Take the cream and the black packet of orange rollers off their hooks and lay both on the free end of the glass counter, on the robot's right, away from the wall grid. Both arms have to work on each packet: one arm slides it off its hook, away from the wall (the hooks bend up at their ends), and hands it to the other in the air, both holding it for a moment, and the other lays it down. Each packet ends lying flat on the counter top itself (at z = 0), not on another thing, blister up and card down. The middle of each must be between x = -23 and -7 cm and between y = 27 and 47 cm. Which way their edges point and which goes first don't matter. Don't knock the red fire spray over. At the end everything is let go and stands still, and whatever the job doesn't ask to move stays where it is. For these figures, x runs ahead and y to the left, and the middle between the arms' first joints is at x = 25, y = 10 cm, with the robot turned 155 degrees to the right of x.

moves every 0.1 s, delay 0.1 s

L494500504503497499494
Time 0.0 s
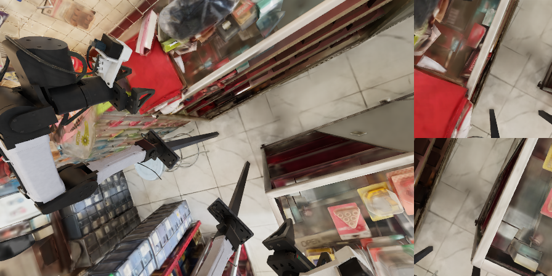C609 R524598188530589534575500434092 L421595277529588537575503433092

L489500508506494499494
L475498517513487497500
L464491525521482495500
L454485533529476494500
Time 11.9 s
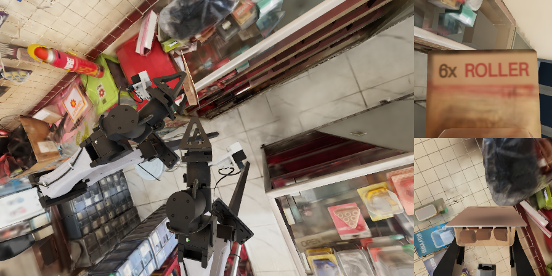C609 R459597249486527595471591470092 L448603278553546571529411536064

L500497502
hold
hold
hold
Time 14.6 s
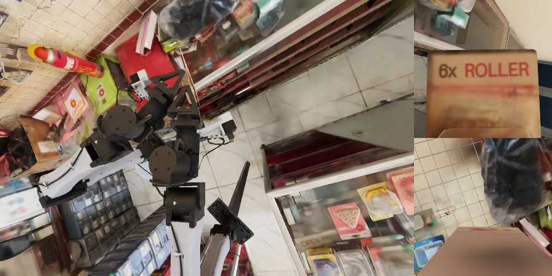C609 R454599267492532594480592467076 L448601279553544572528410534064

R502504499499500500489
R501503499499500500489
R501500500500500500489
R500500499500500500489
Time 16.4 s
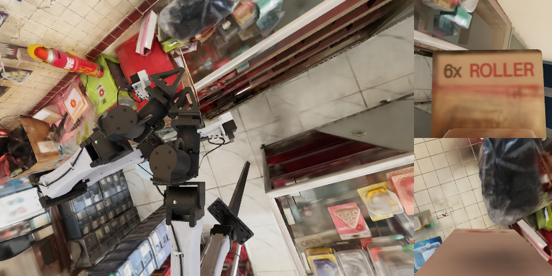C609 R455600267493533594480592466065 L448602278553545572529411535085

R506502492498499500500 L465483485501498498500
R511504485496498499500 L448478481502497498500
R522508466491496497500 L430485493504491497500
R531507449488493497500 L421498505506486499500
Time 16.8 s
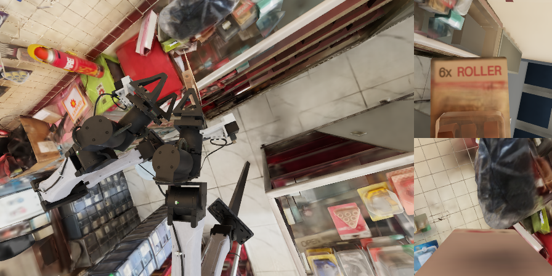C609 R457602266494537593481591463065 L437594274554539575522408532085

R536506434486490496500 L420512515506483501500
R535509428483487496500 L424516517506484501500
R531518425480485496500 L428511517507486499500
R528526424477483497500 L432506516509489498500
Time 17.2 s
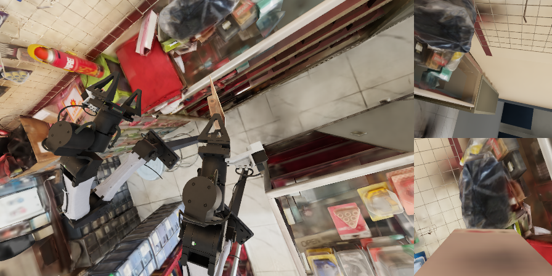C609 R475602248496547588486587453065 L405594279532531590509405529085

R525530422476482498500 L438498514512493497500
R523529421476481498500 L443493514515497497500
R521522421478480499500 L444489514517499497507
R520514423480479499500 L444487515518501498507
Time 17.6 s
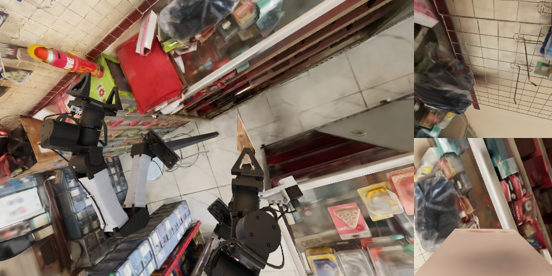C609 R492611225495567574494573432065 L375598282508525596496403526086

R519511425481478499500 L441488517517501500500
R518516426480478500500 L437489516516499501500
R517522427478478502500 L434487513516497502500
R517522427478478502500 L430486510517495502500
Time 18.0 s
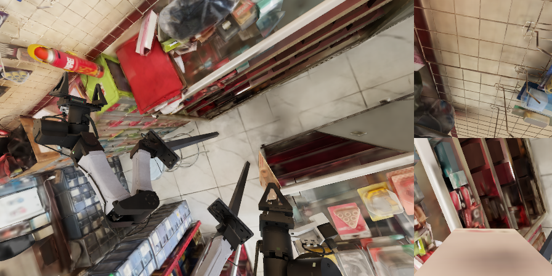C609 R508615201494582557505557418065 L350600286497516599487402516091

R519519429479479501500 L427486507516494503500
R523519428478480500500 L426487505515493504500
R525520427477481499500 L425486504515492505500
R527521427476481499500 L423479503515491507500
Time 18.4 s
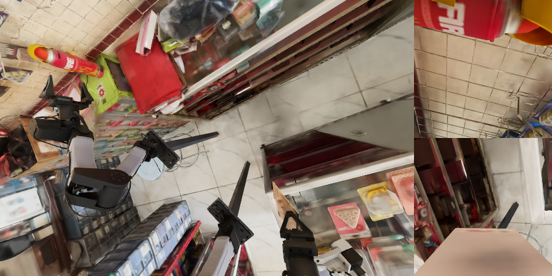C609 R521622180492592537517538409065 L324605288486510599478403506091

R528521427475482499500 L423475503515491508500
R530521427475483499500 L426476502513491508500
R527522435477485501500 L443479501511493507500
R526523443480486502500 L457482500509494506500
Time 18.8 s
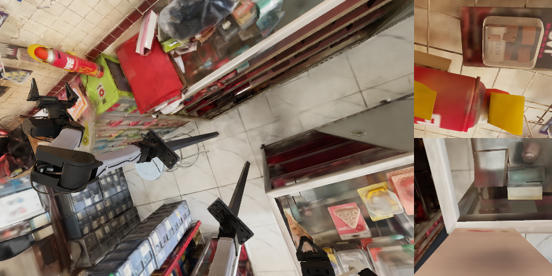C609 R534629157494599513530515406065 L300605289476501597477403495091

R518528463485489504500 L475485499507496505500
R511532478489493505500 L485487499505497505500
R507534492493496506500 L490490498504497504500
R504537498495498508500 L491492498503497504500
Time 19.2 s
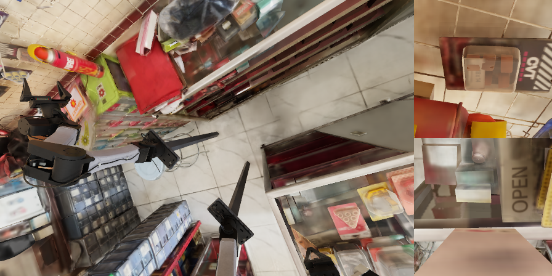C609 R541637146492600498539501408065 L293603289474496596479403490091

R510535504497499507500 L491493498503497503500
R513531508499499506500 L491494498503497503500
R514532510499500507500 L492495498502497503500
R516531510499501506500 L494496499501498502500
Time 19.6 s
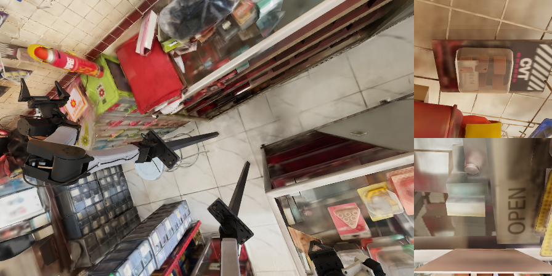C609 R545646146490599495541500409065 L292602289473494596481403489091

R515529510499501504500 L497497500
R514527510
R512527509
R511529508500503501500 L500503500
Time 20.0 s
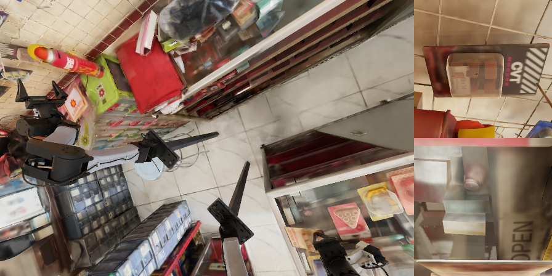C609 R550655149487599494542500409065 L291600288472492596483402487091

R510529507500503501500 L500502500
R509529507500503501500 L501502500
R504526506500502502500 L501502500
R500524505500502503500
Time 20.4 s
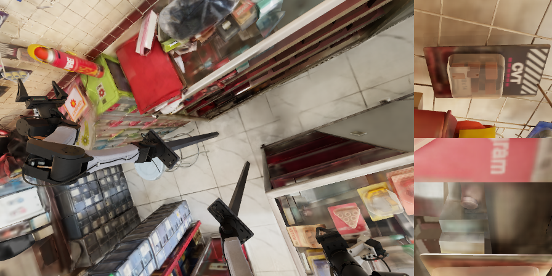C609 R554661150488599494542500409065 L291601288472493596483402487091

R496518504500502503500
R494514504500502503500
R493512503500502504500
R493510503500502504500
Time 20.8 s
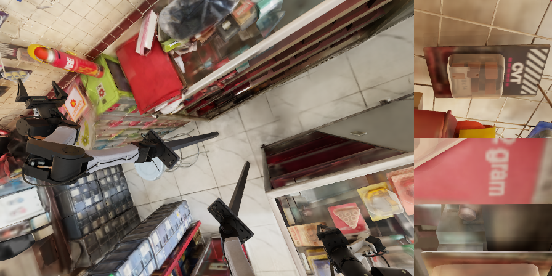C609 R555664150489599494542499409065 L291601288472493596483402487091

R493509503500502504500
R492509503500502505500
R493509503500502504500
R493507502500502504500
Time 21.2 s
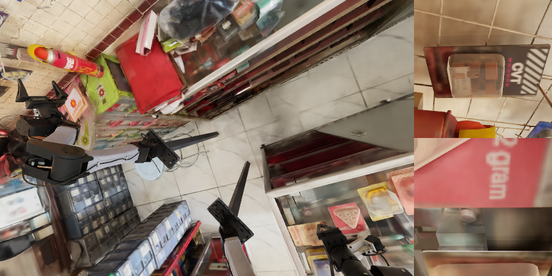C609 R555665150489599494541499409065 L291601288472493596483402487091

R494503502500501503500
R496500501
R497499501
R497499501
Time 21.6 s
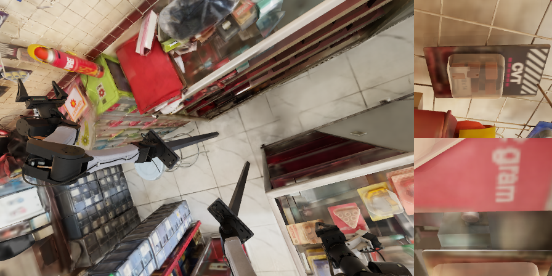C609 R554667151487599494540500408065 L291601288472493596483402487091

R497499500
R497499500
R497499500
R497499500
R497499500
R497499499
R498499499
R498499499
R498499499500500501527 L497501507501500499500
R498499500500500501527 L494501515502500498500
R499500500500500500517 L487502531503500495500
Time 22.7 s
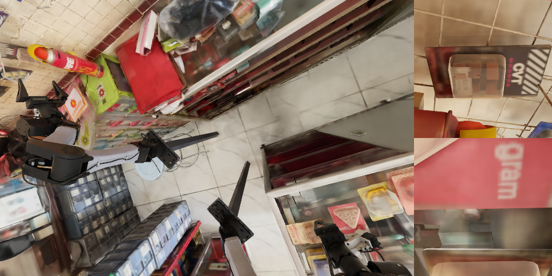C609 R553667151486599494540500408082 L291601289471493596482402488091

R501500500 L480499544505500494500
R505494501 L480491546506499496500
R508489502 L482489538506498496500
R508481502 L485488527505497497500
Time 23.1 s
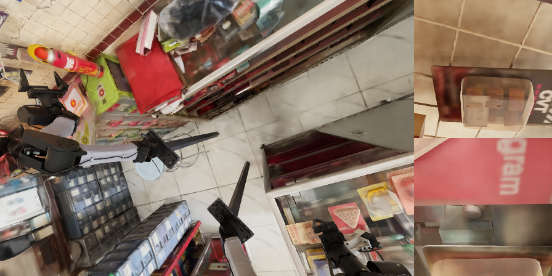C609 R553666151485599494540500408090 L287605300473494596477404487091

R508476502 L486489522504497498500
R503469501 L488491521503498498500
R501462500 L490492522503498498500
R497445504503501495500 L492493521502499498500
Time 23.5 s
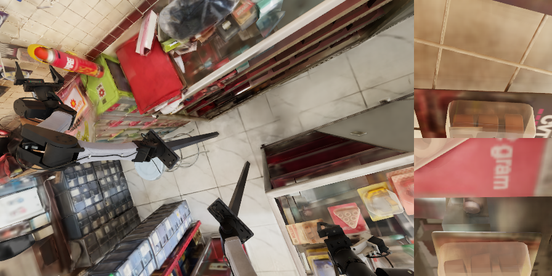C609 R555661151485599493540500408090 L283603306471492595477404485091

R494429507505502490500 L493493519
R487427515509504480500 L494494513
R485429523514505471500 L495494510
R485447523514505473500 L496495508
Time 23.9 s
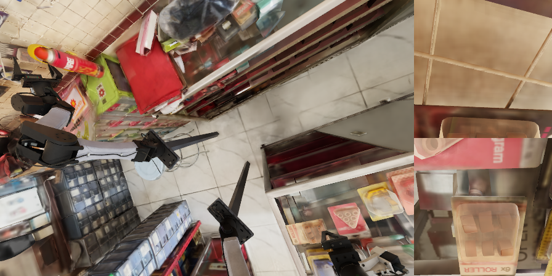C609 R553644152493600497539499408090 L282603309471492595476404485091

R496466521513504477500 L497495508
R510483516510504483500 L497494508502500499492
R515492511507503488500 L497494508502500499492
R516492509506502489500 L498495506502500499484
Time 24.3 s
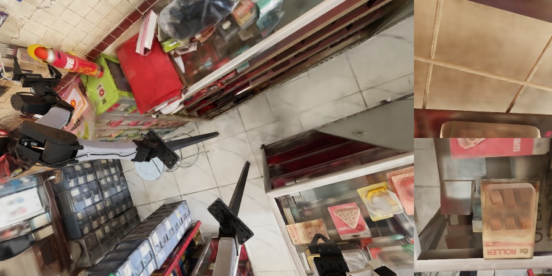C609 R546635156507600504536501407090 L282602310471492595476404485086

R515490508505501489500 L499497503502500499484
R514490507505501490500 L499499501501499500484
R513490507504501490500 L499498500501500500484
R512490506504500491500 L500498500501500501484
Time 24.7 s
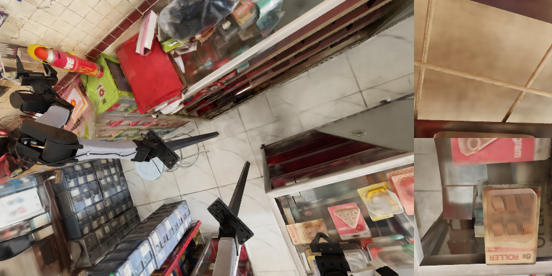C609 R547635157509599506535502406090 L281602311470491595474405484065

R509492504503500493500 L500498500501500501484
R506495502502500496500 L500498500501500501492
R503499500 L500498500501500501492
L500498500501500501492
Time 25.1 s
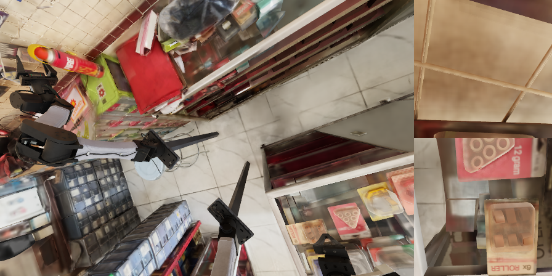C609 R549632159516598509535503407090 L281602311470491595474405483065

L500498500
hold
L500498500
hold
hold
hold
L500498500
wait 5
L499497496498500505490
L498496493497500509490
L496494488494501514490
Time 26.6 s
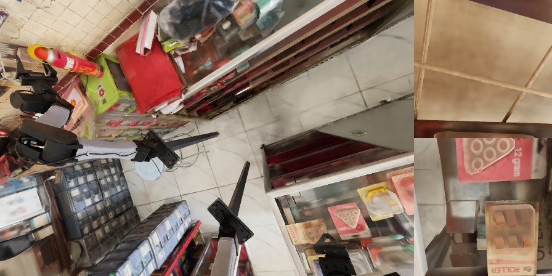C609 R550632159516598509535503407090 L281602311471491595475405483065

L495493484491501520490
L500493472488503518490
L507494462485505514490
L517493453484507506490
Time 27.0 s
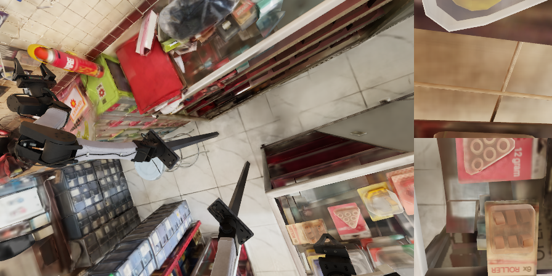C609 R550632159516598509535503407090 L280601307472493596488401489065

L524494447483508500490
L528497443483509495490
L530502443482510492490
L529502448484509491490
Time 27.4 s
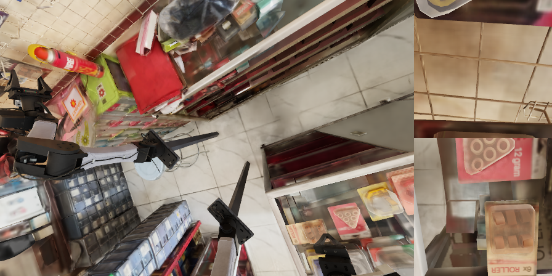C609 R550632159516598509535503407090 L283597294479506597491400504065

L527501455486508491490
L523502466490505492490
L519502474494503494490
L514498478497502495490
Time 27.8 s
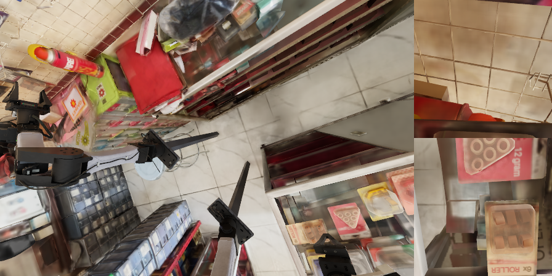C609 R550632159516598509535503407090 L287597283485519597487402517065

L509491480498501497490
L508482476
L507476472
L515475467
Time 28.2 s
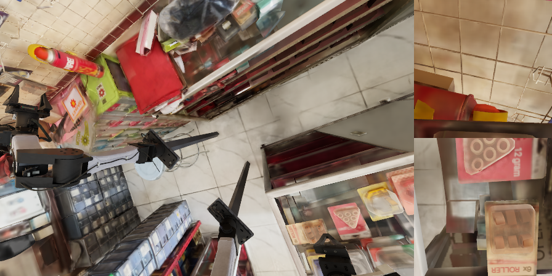C609 R550632159516598509535503407090 L288596280488521597485403519065

L523473463500499499490
L547476461500502500490
L575482468500507501490
R494498507502500501500 L598488483501512501490
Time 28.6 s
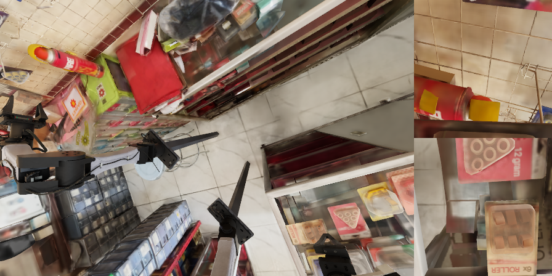C609 R550632159516598509535503407090 L290592270483524596485403521065

R488495514504501503500 L609497495501515499490
R473489529510503507500 L609505510501516497490
R458482544515504511500 L605508521500517497490
R444475555520505514500 L604510525500517497490
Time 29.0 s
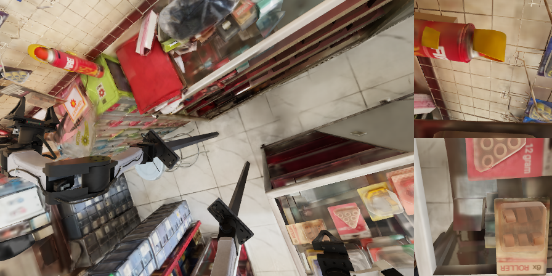C609 R547632163513598513535507406090 L318589269491525596492403525065

R436470560523506516500 L597509523499515497490
R432469562525508518500 L591511517498512497490
R430471563526509521500 L586510515497511498490
R431473563526509522500 L582511511496510499490
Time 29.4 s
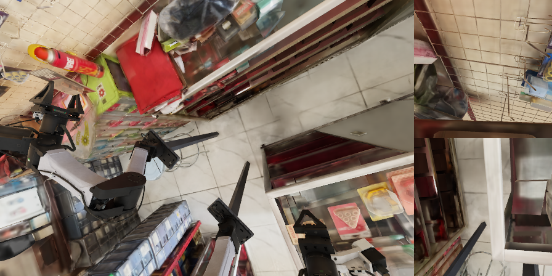C609 R530625182502595532531530410090 L350591279511527596499404527065

R432472563526509523500 L579512508496508500490
R435470563526509522500 L575515504496507500490
R439467565526510521500 L571516501495505500490
R444465567528510519500 L566515499495503501490
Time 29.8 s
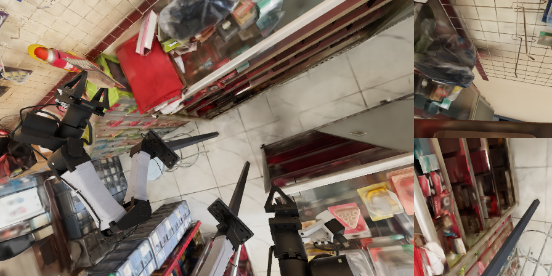C609 R508620200485585551517553417090 L383592282531531590508405530065

R447463569529511519500 L562515499496501502490
R449461570529511518500 L559515498497499503490
R451457573530511518500 L556513499498498504490
R453454574531511518500 L556512503498498504490
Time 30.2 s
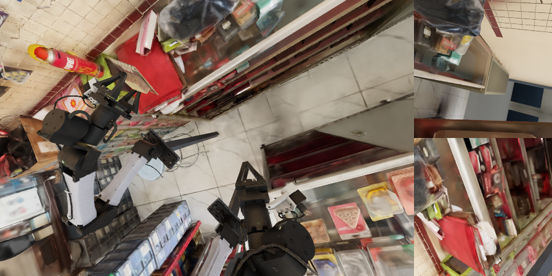C609 R487615218474569567501570429090 L413596279548537580517407532065

R455451574533512518500 L558509504499499504490
R460449572532513517500 L558501503501500502490
R464445569533514516500 L559491501503502499490
R477448559529514513500 L544486502504501496490
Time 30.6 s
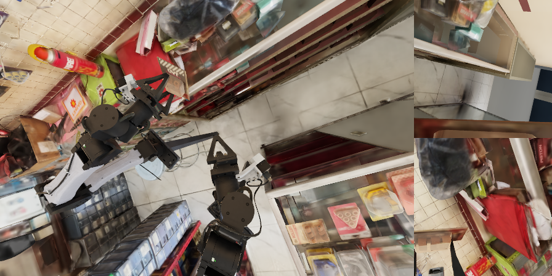C609 R467610236466549580484581444090 L438605278550548571530413538065

R487457548524512510500 L531483502504501495490
R500465532518511506500 L512483503504499495490
R505470520515508503500 L503485502503499496490
R506475513512506501500 L497488500503499497490
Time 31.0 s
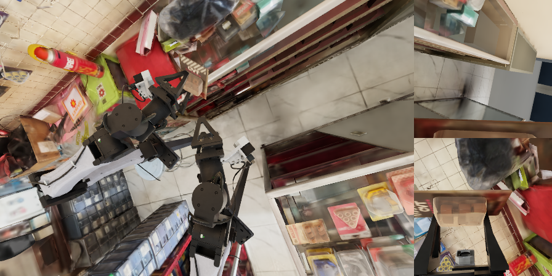C609 R461603248468533589472586458090 L449604279553547570531412536065

R505481509509504500500 L496489500502499497490
R504483508508503500500 L496490500502499498490
R503485507508503500500 L496490499502499498490
R502486507507502499500 L496491499502499498490
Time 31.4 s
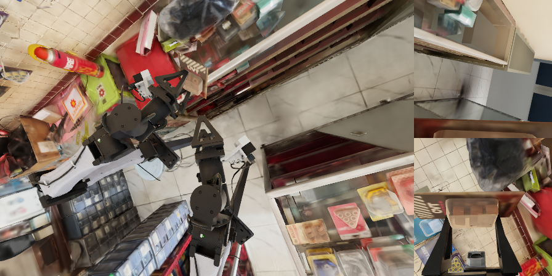C609 R462601249471529591470588462091 L449604279553547571530412536065

R501489505505501499500 L497493499
R500493503503500499500 L497494499
R500495502 L498496499
R500496501 L499498499
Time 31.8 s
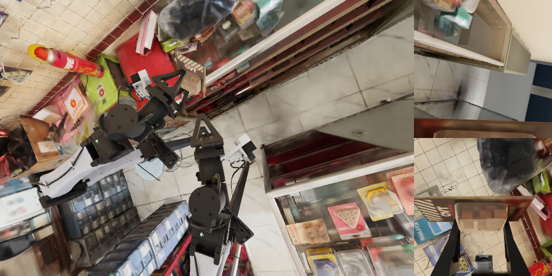C609 R462599250472526593470589466091 L448602279553545572528411535065

R499497501
R499498500
R499497500
R500497500
R500497500
R500497500
R500497500
R500498500
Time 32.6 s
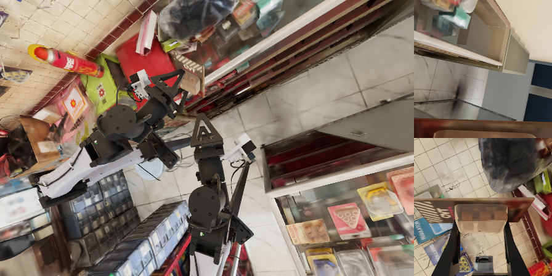C609 R462598251472525593470589467091 L448601279553545572528410535065

hold
hold
hold
R498503508
R496505517
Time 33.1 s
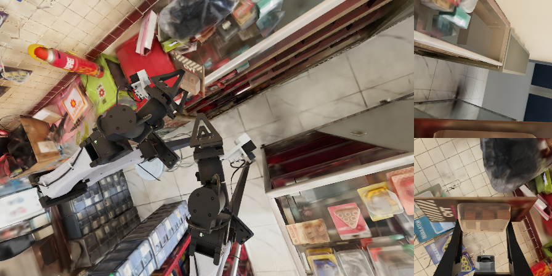C609 R462598251472525593470590467091 L448601279553545572528410535065

R492510534501500501500
R490511546
R491507544503502501500
R494501537504503501500
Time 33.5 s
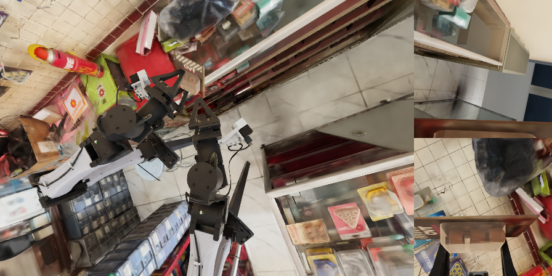C609 R459604261470528591471589463091 L448601279553545572528410535065

R497495528505503501500
R497494526505503501500
R498497521504503502500
R498499518502502502500
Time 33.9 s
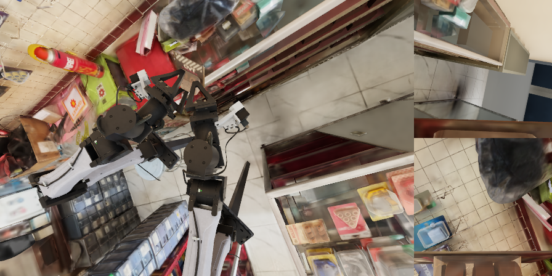C609 R457605271471526592472590466091 L448601279553545572528410535065

R499499511502502502500
R501497507502502502500
R501497503501502502500
R501498502501502502500
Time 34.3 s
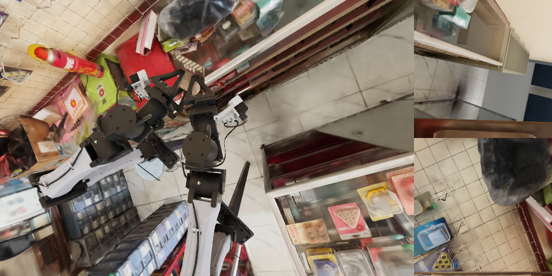C609 R456605274471525592472590467091 L448601279553545572528410535064

R501499502501502502494
R500499502501502502494
R500500502501502502489
R500501501500501501489
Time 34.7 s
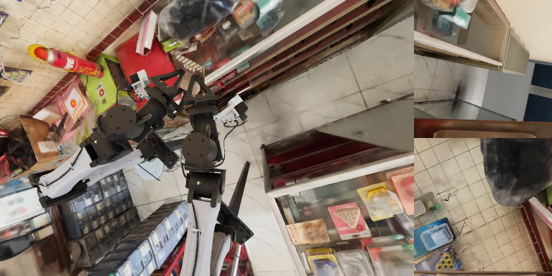C609 R456604274472524593471590468084 L448601279553545572528410535064

R501503501499501501489
R501503500499500500489
R500503500499500500489
R500502500500500500489
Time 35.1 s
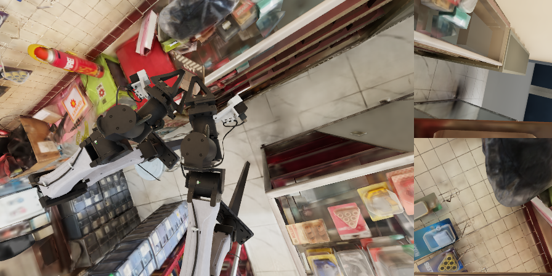C609 R456604274472524593470590468068 L448601279553544572528410535064

R501502500500500500489
R501501499500500500489 L500502499
R501501499500500500494 L500502499
R501501499500500500494 L500502499
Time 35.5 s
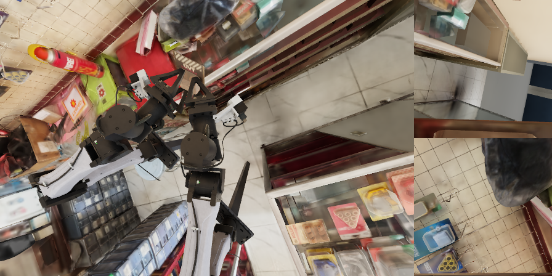C609 R456604274472524593470590468062 L448601279553544573527410534064

R501501500500500500494 L500502499
R500501499500500500504 L500502499
L500502499
L500502499
L500502499
L500502499
L500502499
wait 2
